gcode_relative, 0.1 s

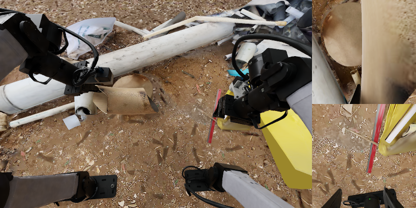R 195 -257 143, 8 3 -100, -30 -95 -5, 57. L 309 173 166, 13 -41 -90, -98 8 -17, 11. Camera 57 0 548, 43 -6 -90, -5 -100 4

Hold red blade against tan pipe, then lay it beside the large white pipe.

T1 G91 G1 X-4.0 Y0.4 Z-4.8 A0.0 B0.9 C-0.6 S55.1
T2 G91 G1 X5.7 Y-0.3 Z-0.9 A0.0 B0.2 C0.5 S0.0
